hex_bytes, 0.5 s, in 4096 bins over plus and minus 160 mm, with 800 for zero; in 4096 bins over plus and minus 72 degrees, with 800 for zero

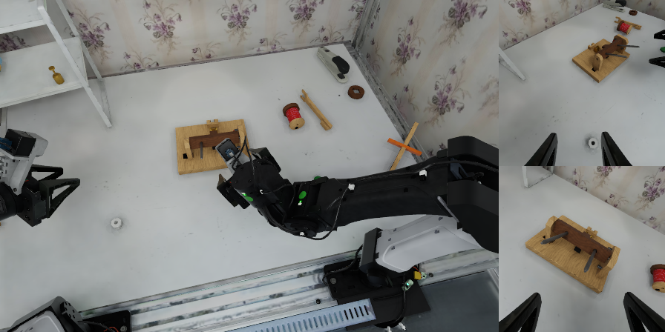R -23 593 379, -43 44 79, 77 -29 57, 83. L -338 506 296, 46 53 71, 84 0 -55, 43. Camera 712, 0 84 54, 100 0 0

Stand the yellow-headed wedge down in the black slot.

67C89E6AFA1371E5311AC800800800800800800892
